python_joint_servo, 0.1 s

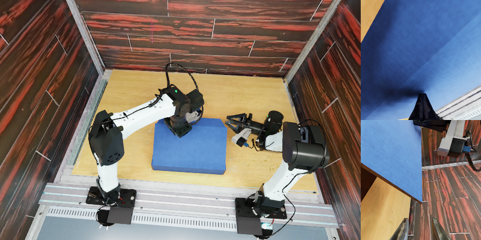R joints -6 103 31 61 -78 -93, 334 -172 151, 30 95 -5, 14 1 99, 31. L joints -48 106 96 -77 -5 0, 253 50 155, 9 2 -100, -73 -67 -8, 0. Camera -159 16 883, 55 3 -84, 7 -100 1
right.servo_j([-0.105, 1.791, 0.539, 1.067, -1.357, -1.629])
right.gripper.move(0.031)
left.servo_j([-0.832, 1.857, 1.678, -1.336, -0.083, 0.001])
left.gripper.move(0.000)

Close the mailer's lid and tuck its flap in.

right.servo_j([-0.063, 1.817, 0.547, 1.127, -1.334, -1.577])
right.gripper.move(0.025)
